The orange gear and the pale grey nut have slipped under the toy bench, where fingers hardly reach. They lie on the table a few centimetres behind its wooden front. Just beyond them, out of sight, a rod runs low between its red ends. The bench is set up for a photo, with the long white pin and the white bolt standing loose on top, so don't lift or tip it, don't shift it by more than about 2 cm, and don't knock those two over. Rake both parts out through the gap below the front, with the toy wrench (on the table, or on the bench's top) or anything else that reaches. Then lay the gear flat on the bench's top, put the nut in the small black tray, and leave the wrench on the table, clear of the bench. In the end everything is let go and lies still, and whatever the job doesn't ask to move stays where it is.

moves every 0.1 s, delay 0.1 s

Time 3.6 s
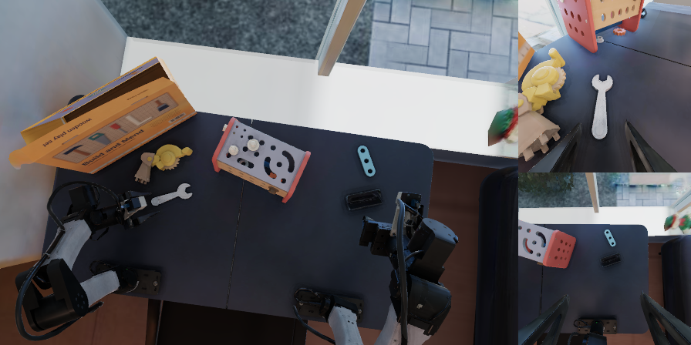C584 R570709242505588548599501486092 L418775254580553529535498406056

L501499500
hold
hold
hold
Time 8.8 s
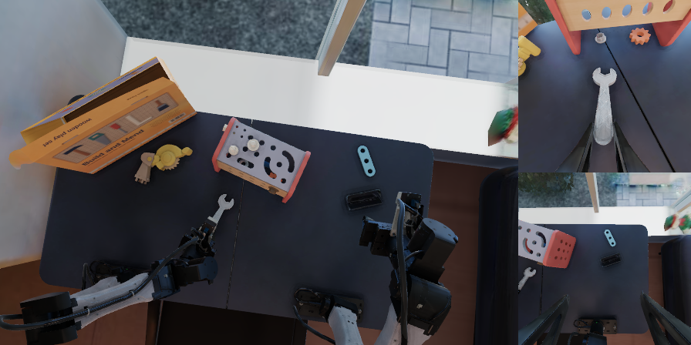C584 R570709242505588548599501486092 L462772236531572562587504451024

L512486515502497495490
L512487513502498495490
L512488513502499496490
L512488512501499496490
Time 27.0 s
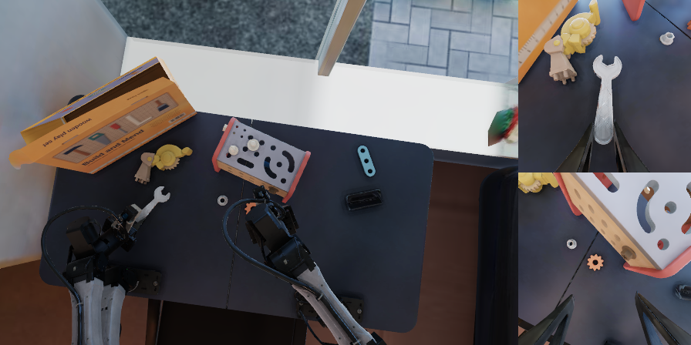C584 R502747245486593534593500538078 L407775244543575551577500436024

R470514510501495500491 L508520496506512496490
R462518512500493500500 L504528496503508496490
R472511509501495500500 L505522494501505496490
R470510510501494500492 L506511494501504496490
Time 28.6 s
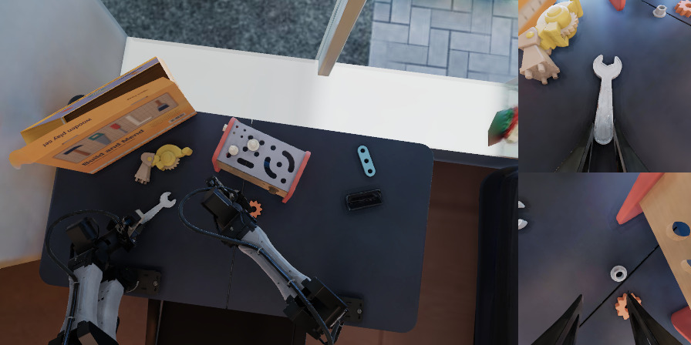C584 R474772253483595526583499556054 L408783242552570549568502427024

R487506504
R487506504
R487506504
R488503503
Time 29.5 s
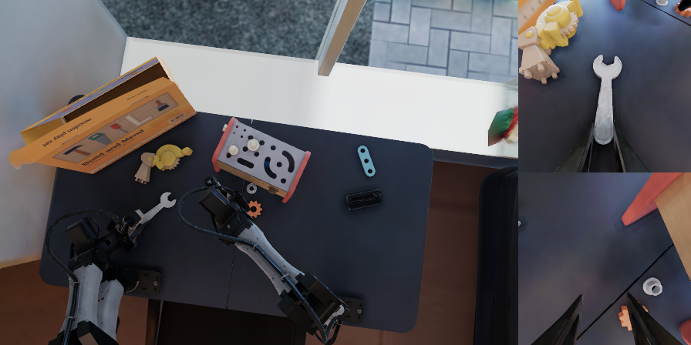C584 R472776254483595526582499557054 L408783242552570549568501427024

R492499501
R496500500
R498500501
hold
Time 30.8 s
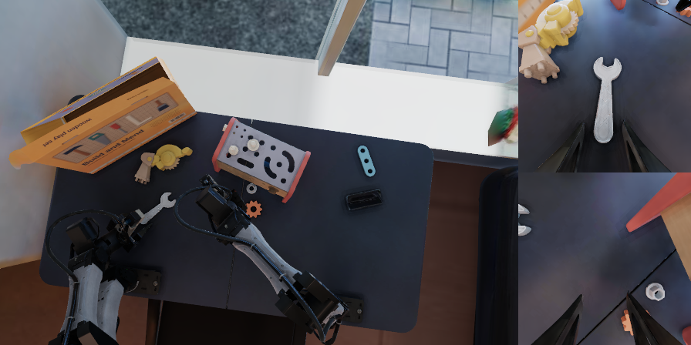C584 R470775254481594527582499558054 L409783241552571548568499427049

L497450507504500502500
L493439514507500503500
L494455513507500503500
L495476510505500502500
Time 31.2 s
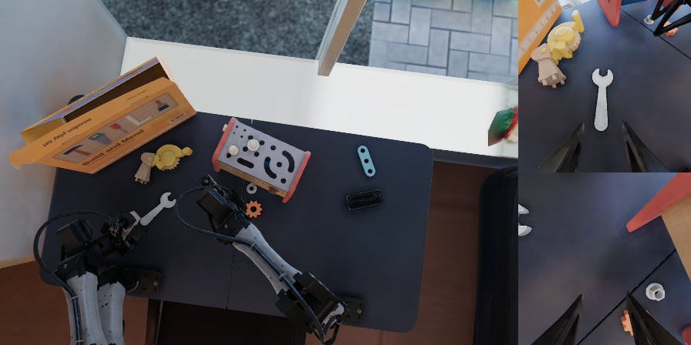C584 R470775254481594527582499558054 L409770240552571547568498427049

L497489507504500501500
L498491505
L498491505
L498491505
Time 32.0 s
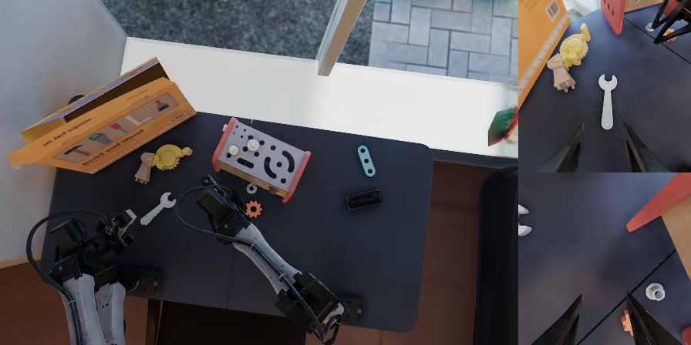C584 R470775254481594527582499558054 L408766242551570550569501427049

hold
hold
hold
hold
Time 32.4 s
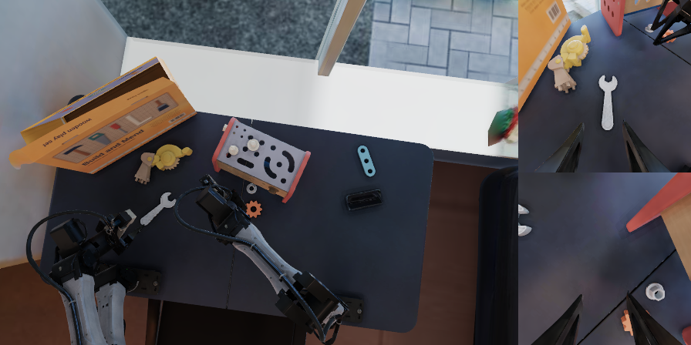C584 R470775254481594527582499558054 L408766242551570550569501427049

hold
R511495496503504502506
R522489493507508504506
R538490485509512504512
R545487486511516505509
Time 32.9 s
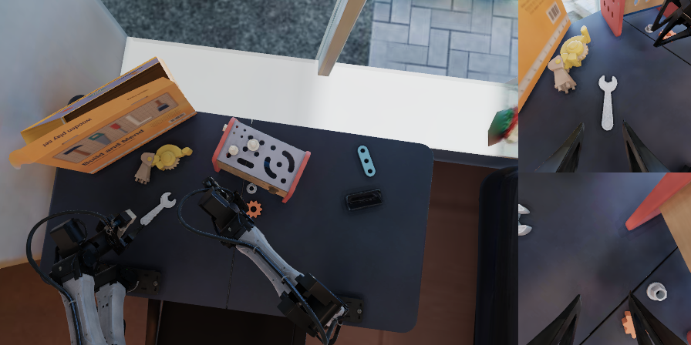C584 R472776253479593531582500557062 L408766242551570550569502427049

R537489491509514503500
R537495493508514502509
R535499494508514502509
R537499492507514501505
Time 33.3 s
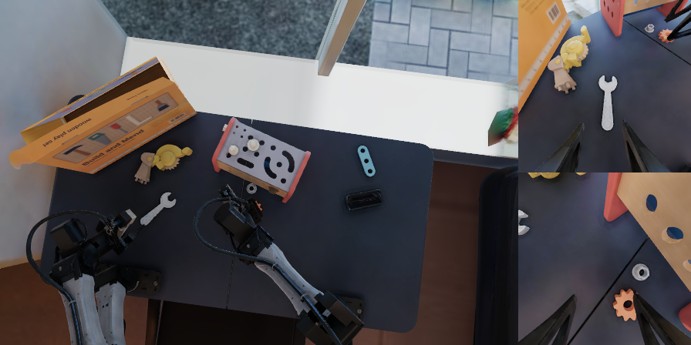C584 R480773250476588542588501548075 L408766242551570550569502427049

R532497495506512501500
R527499496505510501505
R524502497504509501505
R522504496503508500500
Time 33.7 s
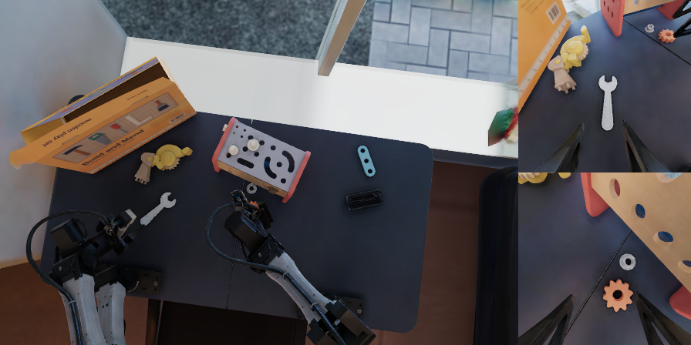C584 R486774249477585548591501541080 L408766242551570550569502427049

R521504496503508500500
R520503496504508500500
R520503497504507500500
R520503496503507500500
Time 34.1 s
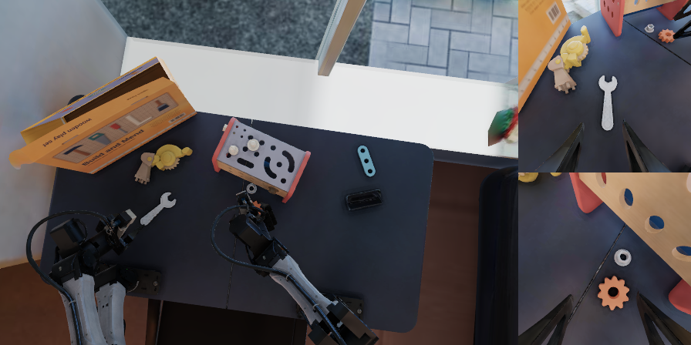C584 R489776248478583551592501538082 L408766242551570550569502427049

R518501497502506500500
R515499498502506499500
R513498499502505500500
R512498498502505500500
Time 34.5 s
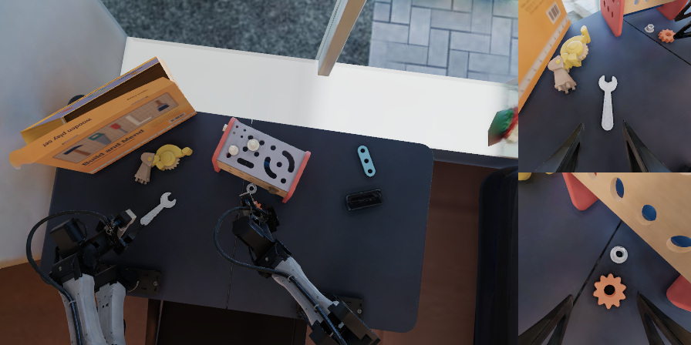C584 R491777248479583552593501536082 L408766242551570550569502427049

R512498498501504500500
R512498498501504499500
R509498499501504499500
R507500499
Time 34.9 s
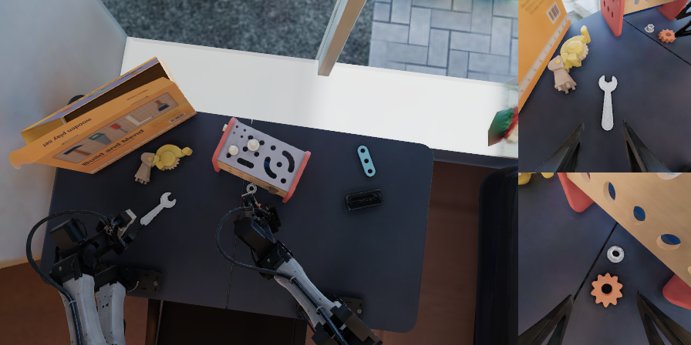C584 R492776248480582554594501534082 L408766242551570550569502427049

R505502498
R503502498
R501501499
hold
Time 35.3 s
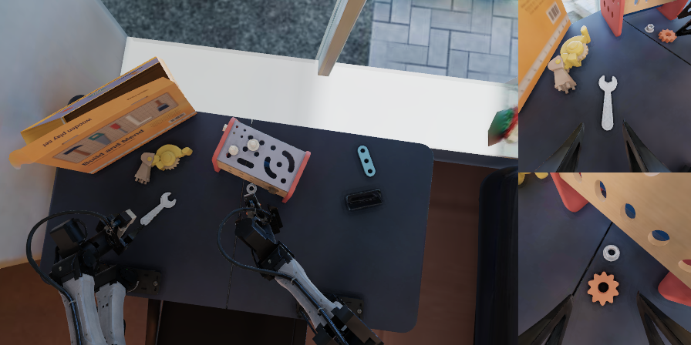C584 R494776248482582555595500532082 L408766242551570550569502427049

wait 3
R499506501
R498511501
R498515502
R499516500
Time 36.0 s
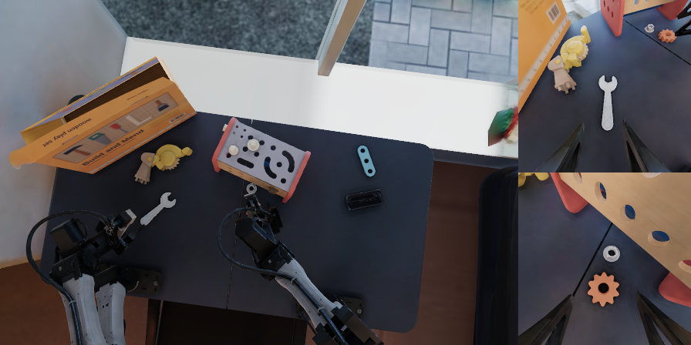C584 R493776248481581556595500532082 L408766242551570550569502427049

R500517499
R500516500
R499517501
R500518500
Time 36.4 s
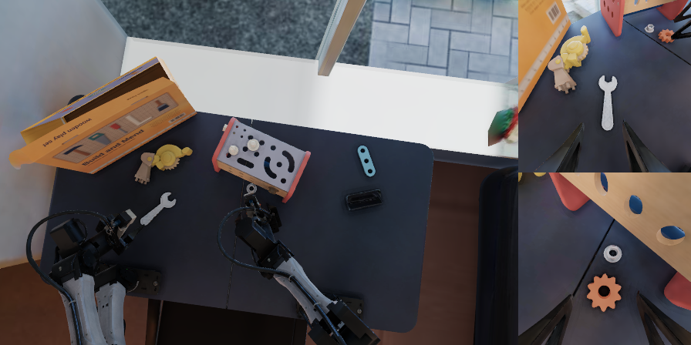C584 R493779248481581556595500532082 L408766242551570550569502427049

R500518500
R500515499
R501512499
R501510499
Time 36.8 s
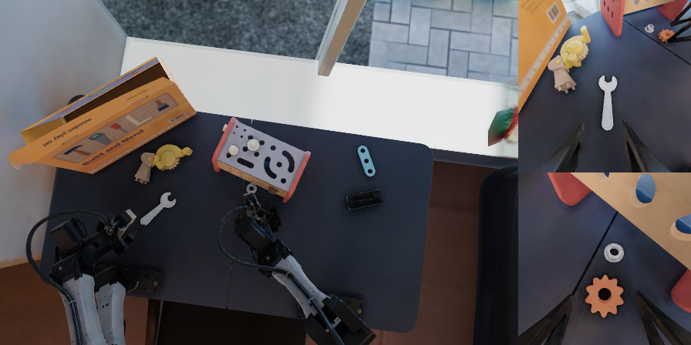C584 R493781248481581555595500532082 L408766242551570550569502427049

R500509500
R500509499
R500509499
R501507499
R500504500
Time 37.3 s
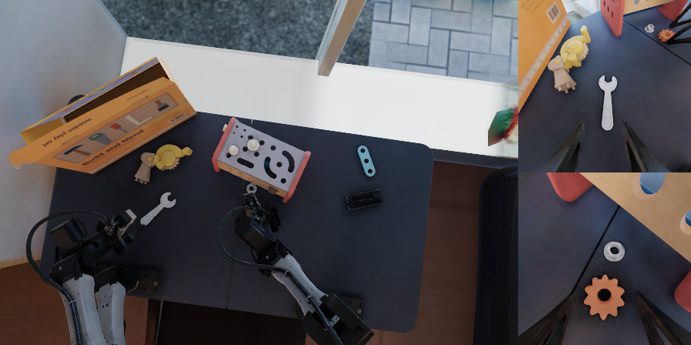C584 R493783248482582555595500532082 L408766242551570550569502427049

hold
hold
hold
hold
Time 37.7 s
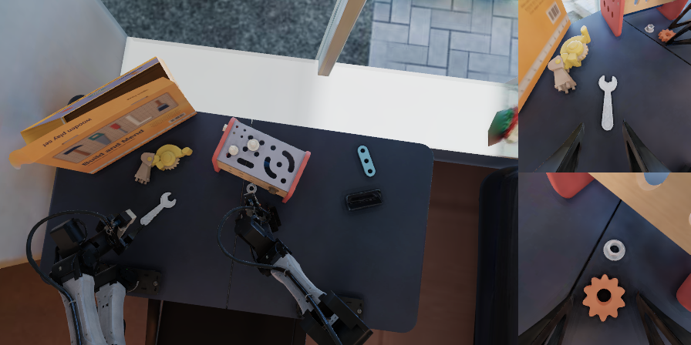C584 R493784248482582554595499532082 L408766242551570550569502427049

R500500500500499500460
R500500500500499500460
R500500500500499500460
R499500499500499500460
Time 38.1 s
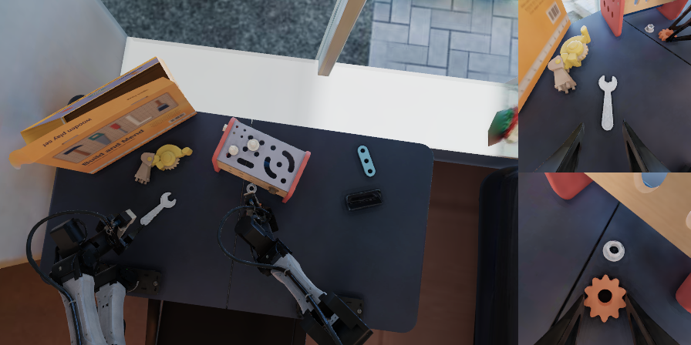C584 R493784249482582555595500532051 L408766242551570550569502427049

R499500499500499500460
R500501499500499500460
R500482499
R500464499
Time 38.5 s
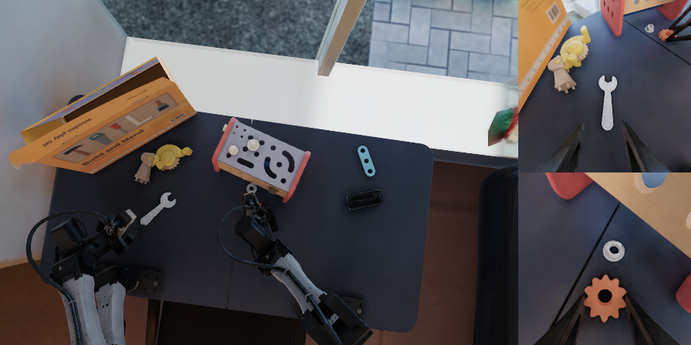C584 R493784248482582555595499532051 L408766242551570550569502427049

R498441503
R491423513505500505490
R489414518507500507490
R491415516506500507490
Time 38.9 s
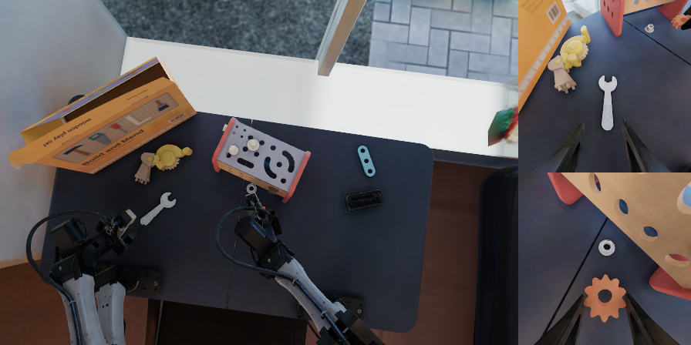C584 R496771247486585551594496533051 L408766242551570550569502427049

R494418513505500506490
R495419513505500506490
R499426519505499505490
R503434524505499505490
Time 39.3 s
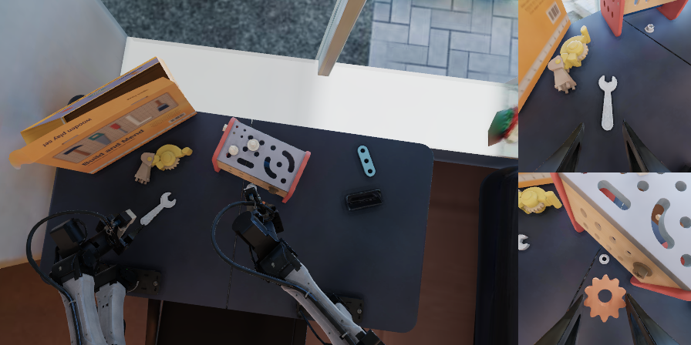C584 R496749250485585551595497532051 L408766242551570550569502427049

R509452531504499504490
R511469535503498503490
R509484529501497501490
R509492528500496501490
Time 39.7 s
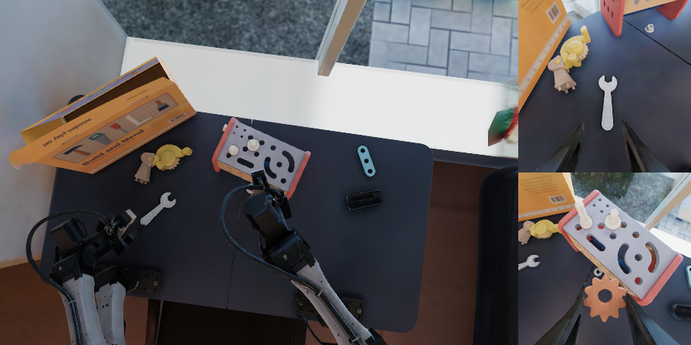C584 R500736261484582555596499529051 L408766242551570550569502427049

R510492532500496502490
R512492536501497502490
R505491526502497502490
R501495521503496502490
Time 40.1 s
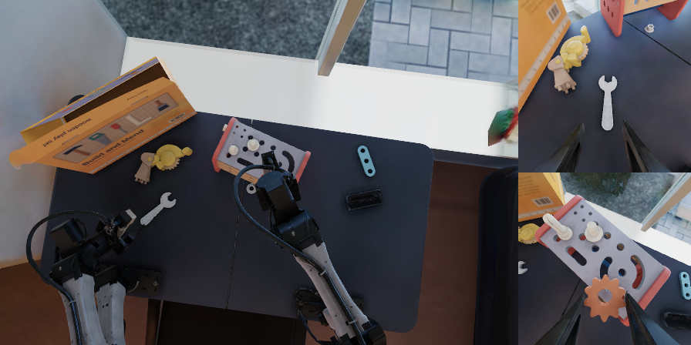C584 R506738271485584553596499529051 L408766242551570550569502427049

R500497520503496503490
R502499521503497502490
R501499517502498502490
R497498511502498502490
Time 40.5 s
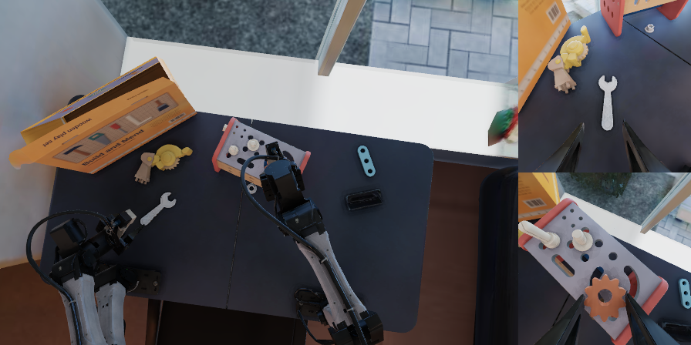C584 R508741276484583553595498531051 L408766242551570550569502427049

R496498508502498502490
R496500506502499502490
R498503504
R499507502
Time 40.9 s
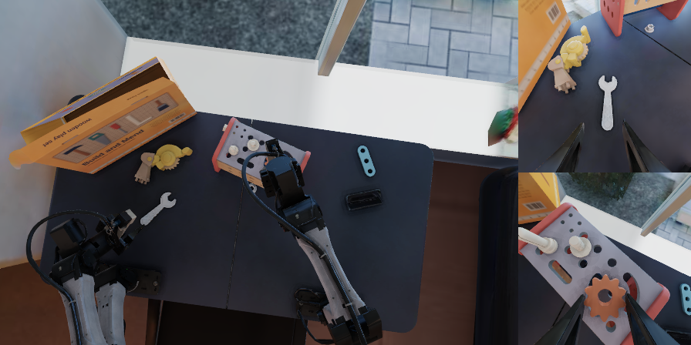C584 R508742279483582555595499531051 L408766242551570550569502427049

R499510500
R499510500
R499508500
R499505500
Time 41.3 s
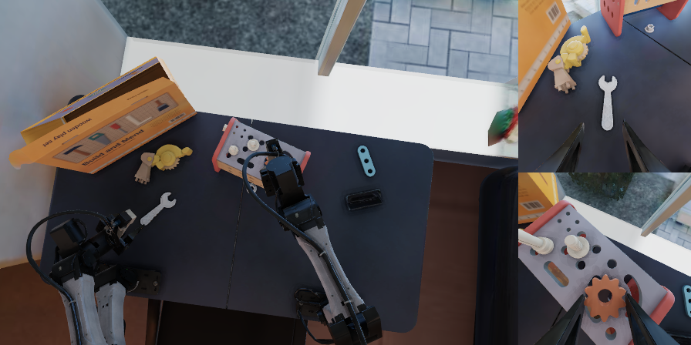C584 R508744280483582555595499531051 L408766242551570550569502427049

R499503500
R498501499
R498501499
hold
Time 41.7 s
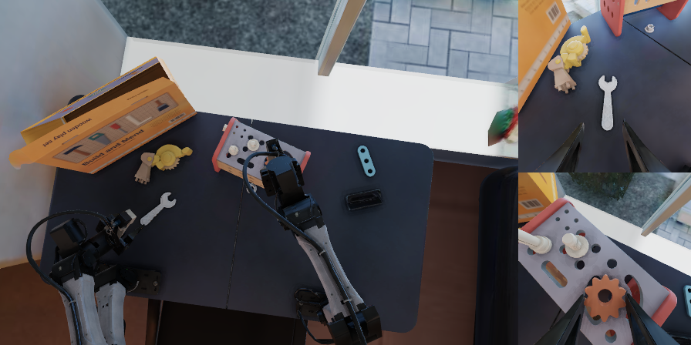C584 R508745280483582555595499531051 L408766242551570550569502427049

hold
hold
hold
hold
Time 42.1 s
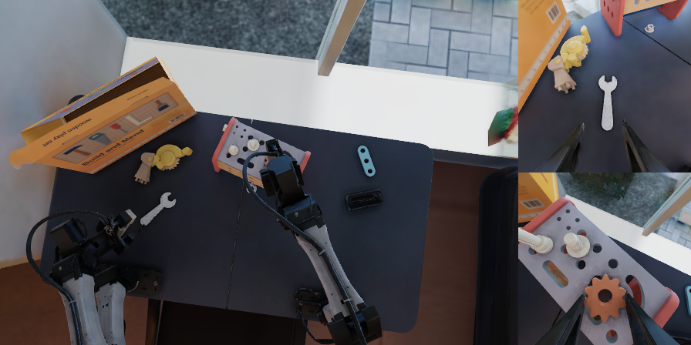C584 R508745279482582554595500532051 L408766242551570550569502427049

R500500500500500500517
R500500500500500500517
R500500500500500500515
hold
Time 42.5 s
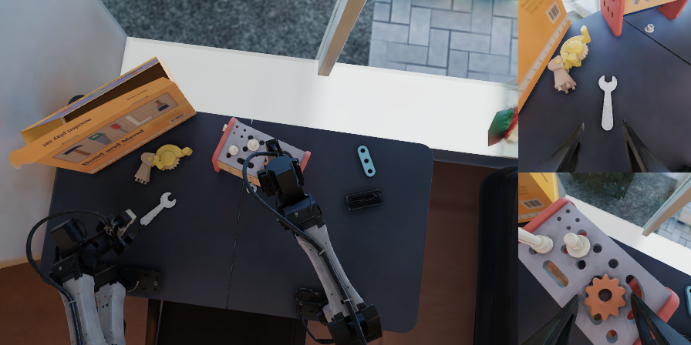C584 R508745279482582554595500532067 L408766242551570550569502427049

R499486495
R498472489
R489470480505505501500
R479468476512510502500
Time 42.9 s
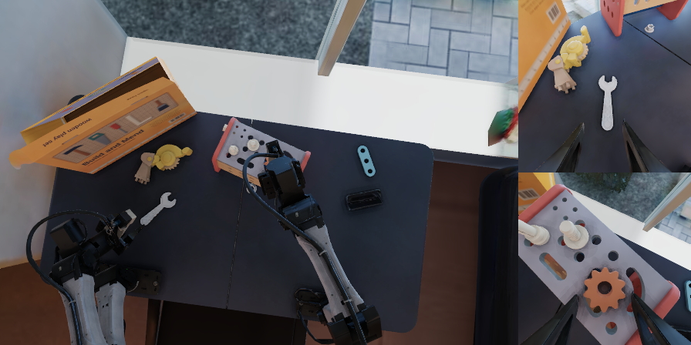C584 R508745277484585551595499532067 L408766242551570550569502427049

R475472469514514502500
R480483467513518501500
R485491469513521501500
R487493471513522500500
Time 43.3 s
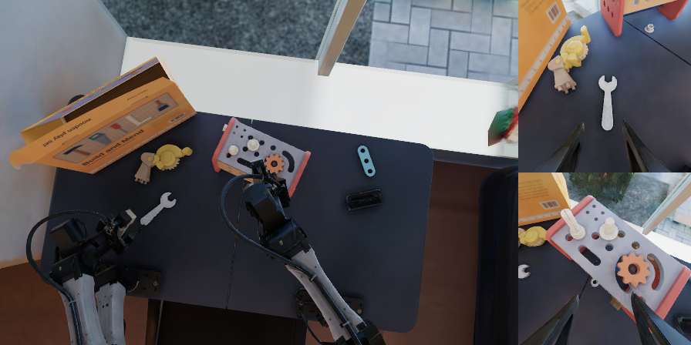C584 R498741266486579559597498526067 L408766242551570550569502427049

R489499475516524501500
R490504479518526502500
R498502487515523502500
R501509495516524502494
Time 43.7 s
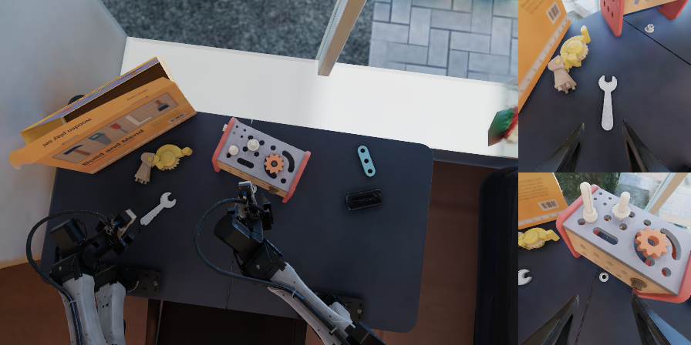C584 R490746256497573568599495510067 L408766242551570550569502427049

R500520500517524501494
R500522498513520499500
R502524499513520499495
R501522503516520501495
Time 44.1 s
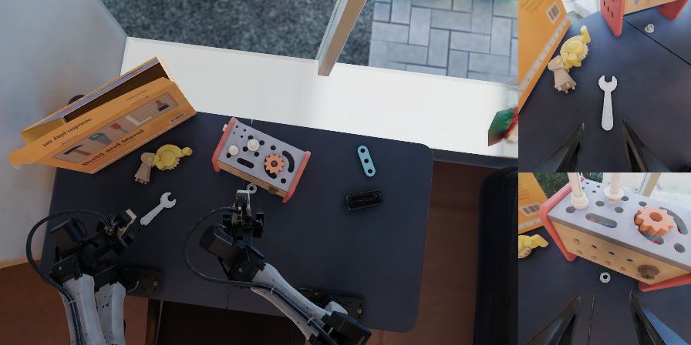C584 R488755254510566575599494492061 L408766242551570550569502427049

R501524503516519501500
R504526505515517500500
R504521508515516501500
R504517508514514501500
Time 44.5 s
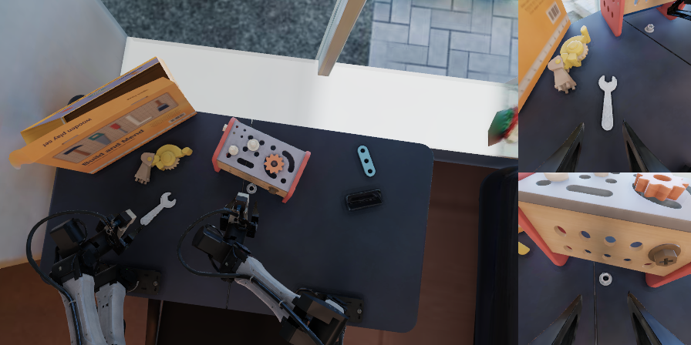C584 R488766256523558578597495476057 L408766242551570550569502427049

R502508506512510501500
R501501508510506502500
R500497510509504502500
R503500509506503500500
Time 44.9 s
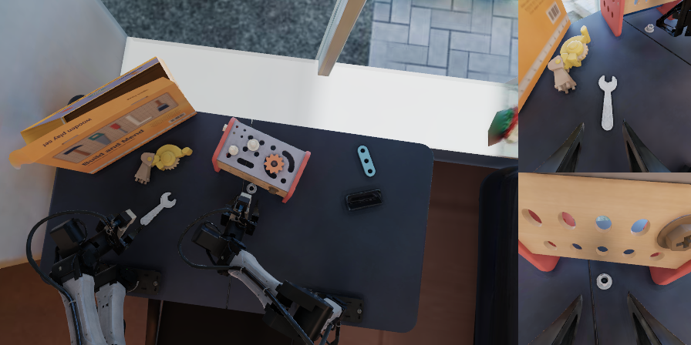C584 R488773258528553580594499467057 L408766242551570550569502427049

R506503507504502497500
R508503507504502497500
R508503507503502496500
R508503507503501496500
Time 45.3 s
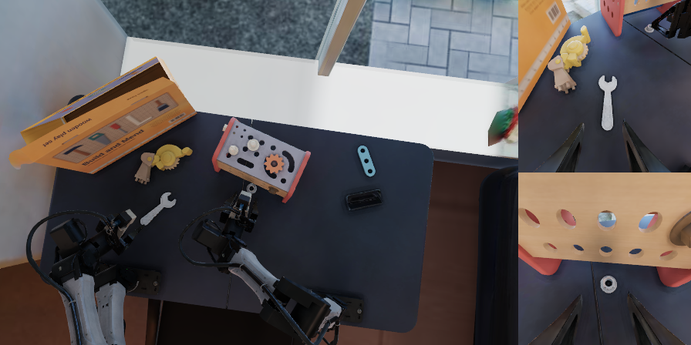C584 R488775260528552581594502466057 L408766242551570550569502427049

R508503507503501496500
R508501505502501496500
R507499503502501495500
R505497502502501496500
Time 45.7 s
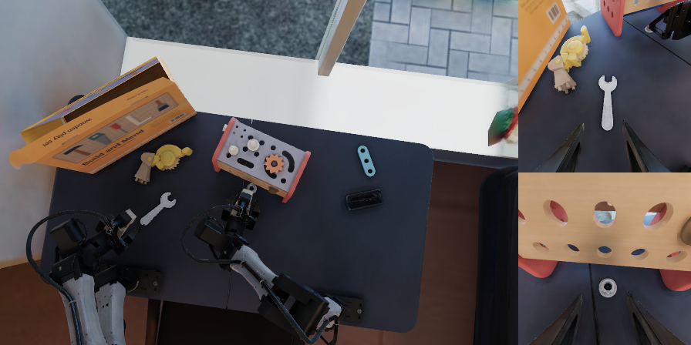C584 R488777261528552581594502466057 L408766242551570550569502427049

R504497502502501497500
R504497502502502497500
R505497502502502497500
R504496502503502497500
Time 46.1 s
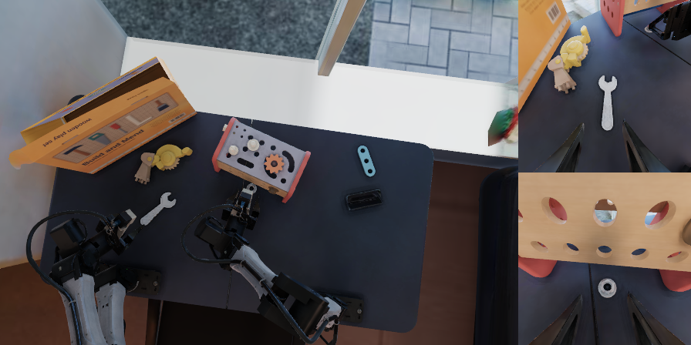C584 R489777261528552581594500467057 L408766242551570550569502427049

R503495502502501498500
R502496501
R501497501
hold
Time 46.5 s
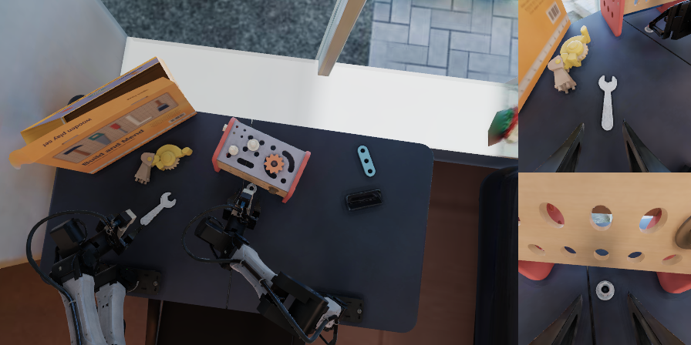C584 R490777262530550581594499466057 L408766242551570550569502427049

hold
R499498500
R498499500
R498499500
R498498500
R498499501
R498498501
R498498501
R498498501
R498498501
R498498501
R498499501
R498499500
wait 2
R500504503
R501509505501501501500
R503513507
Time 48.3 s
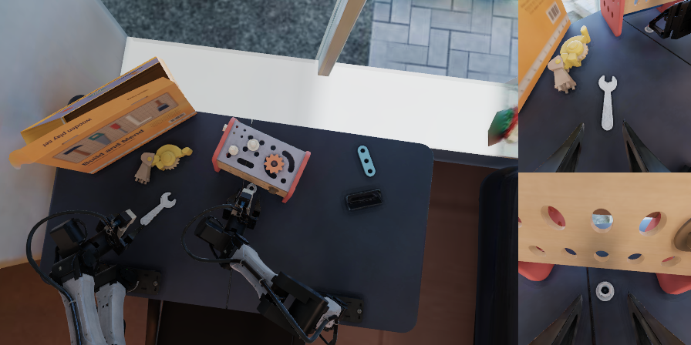C584 R489776262530549582594500465057 L408766242551570550569502427049

R505517506
R506518504499500497500
R505515501499500497500
R506516500498500496500
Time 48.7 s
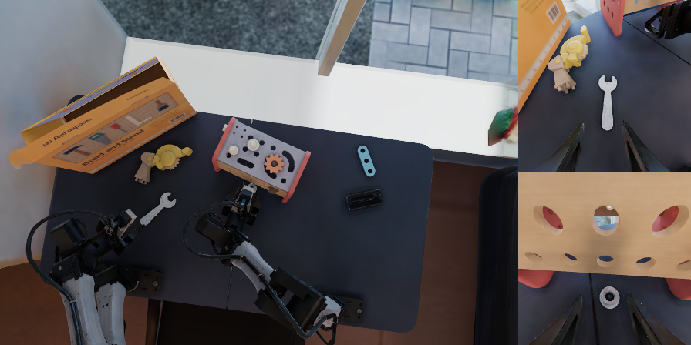C584 R489778265530548583594503465057 L408766242551570550569502427049

R508517500498500496500
R508518502499501497500
R508517501499501497500
R509516499498501496500
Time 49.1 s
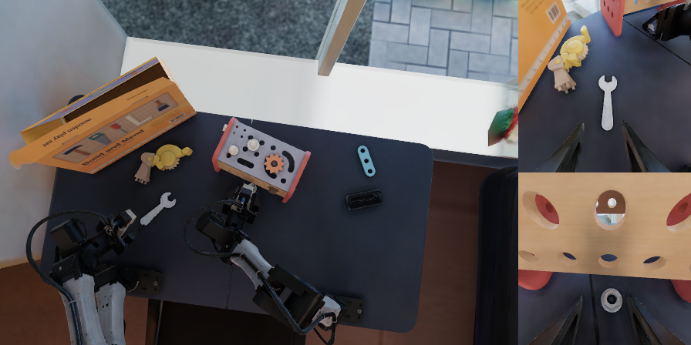C584 R489780266530547583594503465057 L408766242551570550569502427049

R508512497498500496500
R507510497498500497500
R507510497499500497500
R507510497
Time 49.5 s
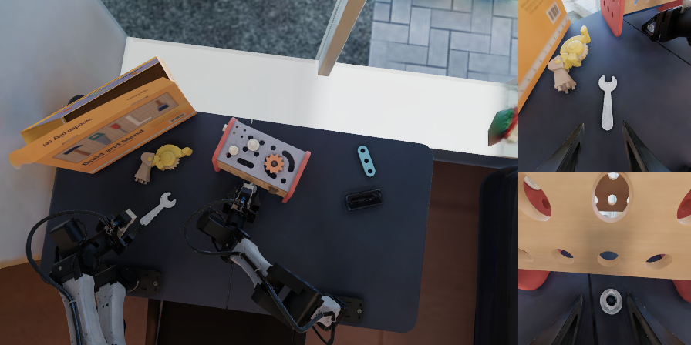C584 R489781266530547583594502465057 L408766242551570550569502427049

R508511496498501497500
R507509496498501497500
R504504498
R503501499
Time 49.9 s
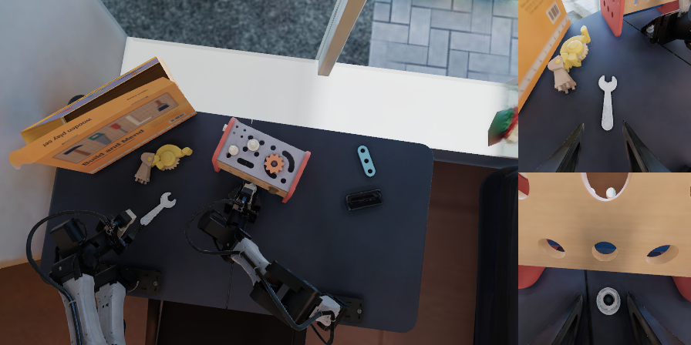C584 R490783266531548582594500465057 L408766242551570550569502427049

R502501499
R502501499
hold
hold
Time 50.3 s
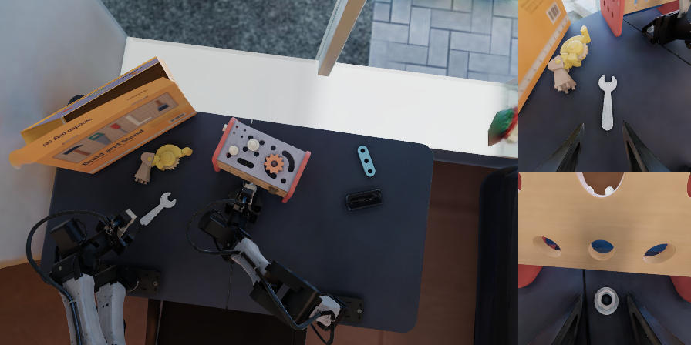C584 R491783266531548582594499465057 L408766242551570550569502427049

hold
hold
R500500500500500500460
R500500500500500500460
R500500500500500500464
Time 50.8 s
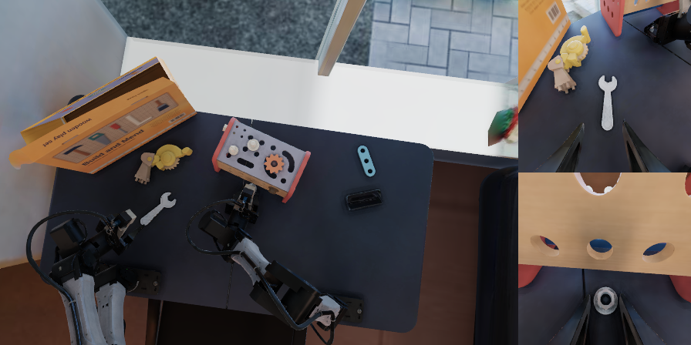C584 R491783266532548582593499464032 L408766242551570550569502427049

R499500500500500500474
R499500500500500500474
R499500500500500500474
hold
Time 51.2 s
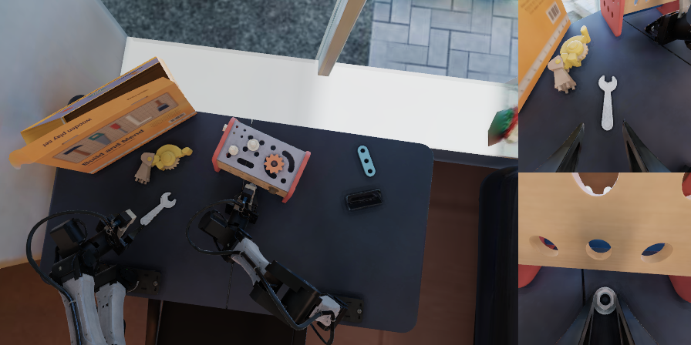C584 R491783266532548582593499464027 L408766242551570550569502427049

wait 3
R495486485499498501490
R492472470499497501490
R499467464499494504490
R505464467501493509490
R512470476500494508490
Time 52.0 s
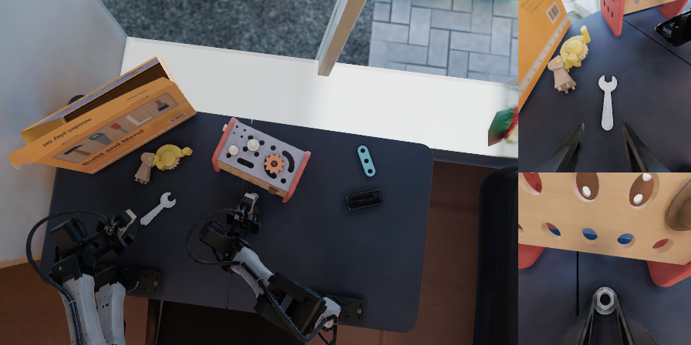C584 R494779257532549581594493467027 L408766242551570550569502427049

R518480479498493506490
R523487479497491504490
R528489478496489503490
R519490484497491502490
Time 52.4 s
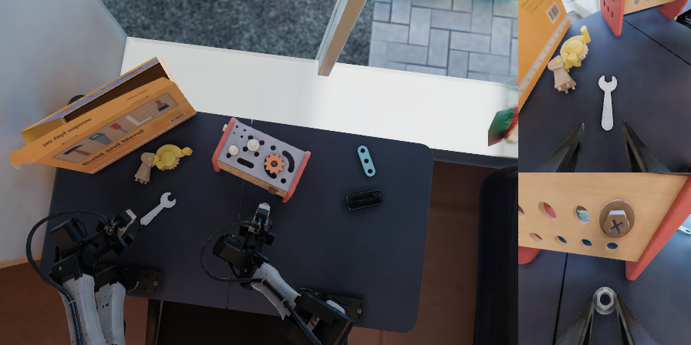C584 R503774249526551582596497472027 L408766242551570550569502427049

R521491486496491502490
R525493485496490502490
R532491483496490502490
R521492488497491502490
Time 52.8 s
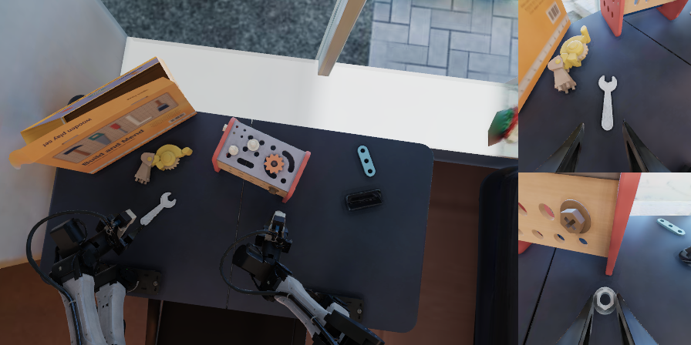C584 R513772243520555581597497478027 L408766242551570550569502427049

R521494493496490501490
R526496495495488501490
R533494495495487501490
R530494502496485501490
